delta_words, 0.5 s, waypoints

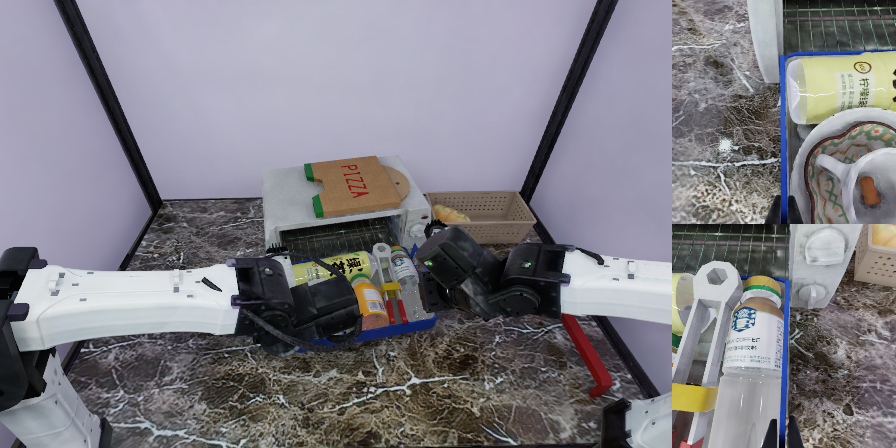R 170 517 423, -14 70 70, 98 0 19, 4. L -94 523 373, -12 71 70, 98 -2 19, 3. Camera 684, -1 66 75, 100 2 0

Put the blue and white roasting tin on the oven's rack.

R left 22 away 102 tipaway 2 ccw 1 tipleft 2 close 4 L left 12 up 8 away 102 tipaway 3 tipleft 1 close 3
